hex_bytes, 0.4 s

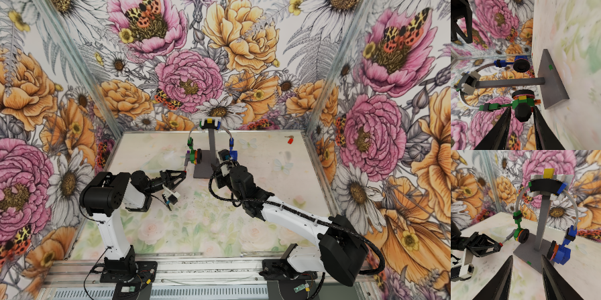R -29 638 462, -50 22 84, 86 0 52, 43. L -200 780 501, 90 3 44, -5 100 3, 35. Camera 887, 0 77 64, 100 0 0

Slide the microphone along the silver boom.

80080080080080080089580881C7F98008007F9BE6
